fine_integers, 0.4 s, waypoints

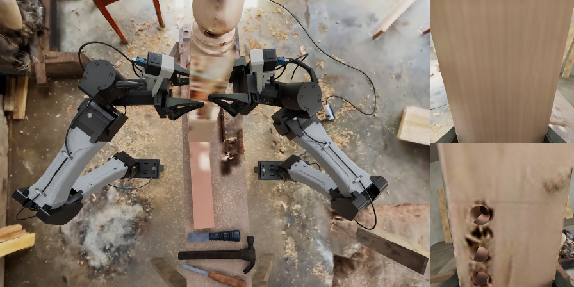R 182 -4 411, 2 95 30, 98 5 -20, 64. L 175 28 384, 4 -100 1, -98 -4 20, 64. Camera 4 1 860, 11 -3 -99, 2 -100 3
18186,-449,41113,-10638,-8402,-11733,6373,17452,2776,38367,13170,-10292,10994,6386

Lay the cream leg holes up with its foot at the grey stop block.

16951,-1039,42929,-10264,-8556,-11776,3829,17540,5487,38447,13156,-10189,11122,9042
